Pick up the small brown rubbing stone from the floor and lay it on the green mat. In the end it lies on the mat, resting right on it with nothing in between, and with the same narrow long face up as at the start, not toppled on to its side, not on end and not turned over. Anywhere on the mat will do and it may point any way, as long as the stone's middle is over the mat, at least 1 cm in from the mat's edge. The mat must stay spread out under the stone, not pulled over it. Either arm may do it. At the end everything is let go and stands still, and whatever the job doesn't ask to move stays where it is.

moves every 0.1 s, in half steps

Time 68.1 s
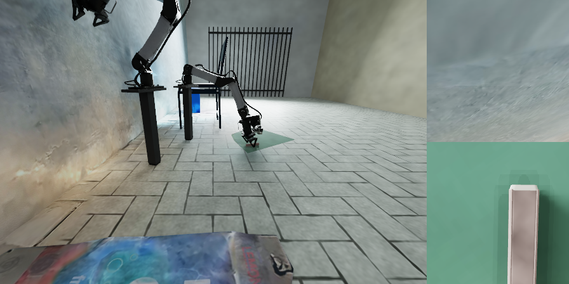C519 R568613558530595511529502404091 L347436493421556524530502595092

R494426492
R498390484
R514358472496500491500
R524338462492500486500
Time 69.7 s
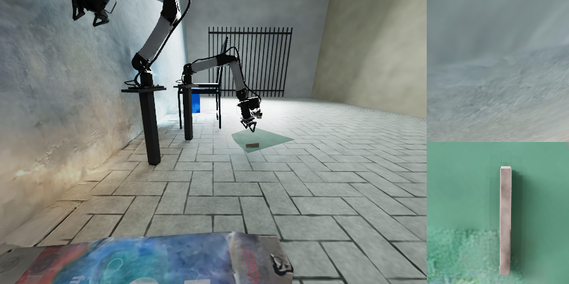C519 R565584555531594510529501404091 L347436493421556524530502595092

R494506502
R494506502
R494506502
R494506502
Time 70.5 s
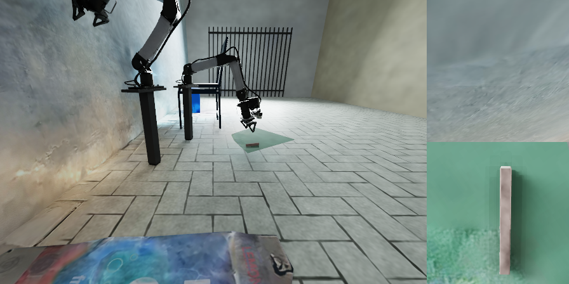C519 R565584554531594510529501404091 L347436493421556524530502595092

R497504502
R497504502
R497504502
R497504502
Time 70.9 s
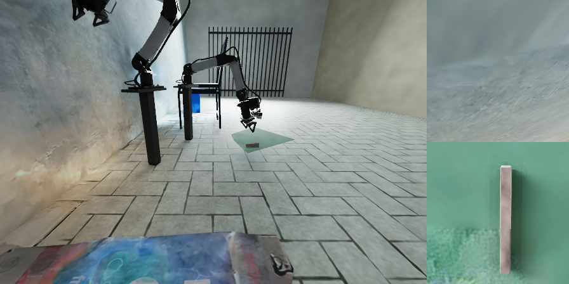C519 R565584554531594510529501404091 L347436493421556524530502595092

R498504501
R497504502
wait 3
R498504501
done
